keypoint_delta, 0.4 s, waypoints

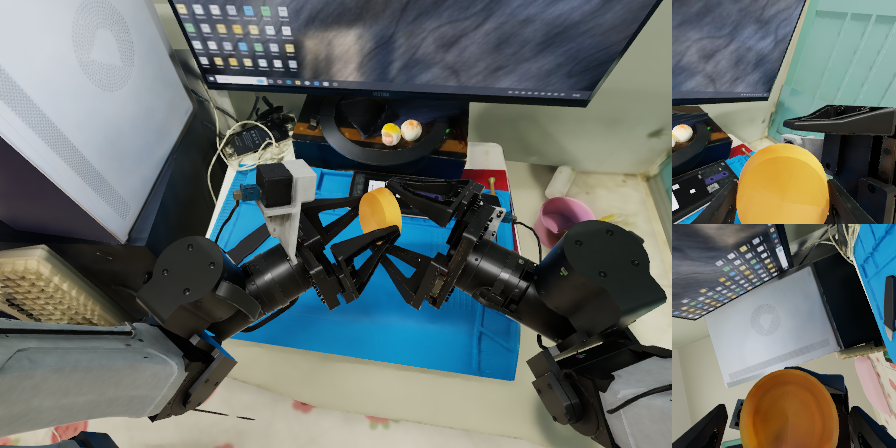R 43 355 230, -82 0 57, -20 94 -29, 86. L 24 353 230, 86 -9 51, 46 -30 -83, 62. Camera 542, -4 84 54, 100 4 0

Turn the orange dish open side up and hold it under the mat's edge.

R493496497503505503503496506 L500494501481505533519480466
